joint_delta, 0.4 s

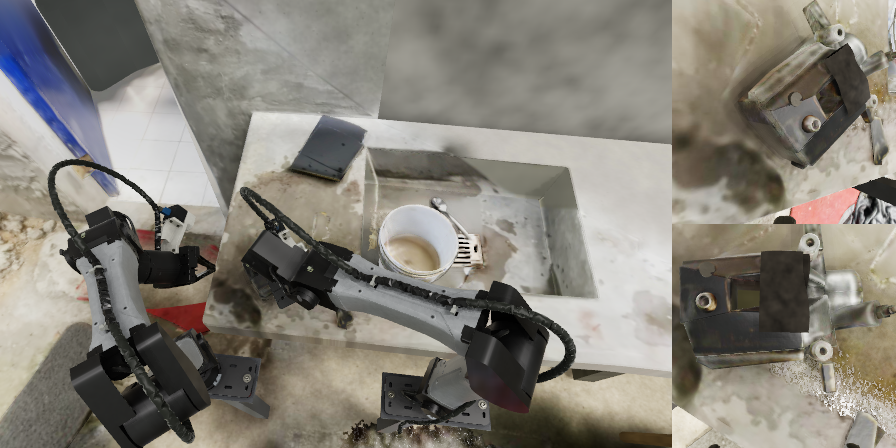R joints 67 86 65 -47 16 30, 175 68 145, 39 23 -89, 55 -83 2, 55. L joints 39 62 44 -73 39 32, 177 235 142, 38 -51 -77, 0 -84 55, 0. Camera -111 -29 870, 49 3 -87, 10 -99 2

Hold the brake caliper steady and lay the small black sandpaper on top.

R505479508515527510501 L504507514484502502500
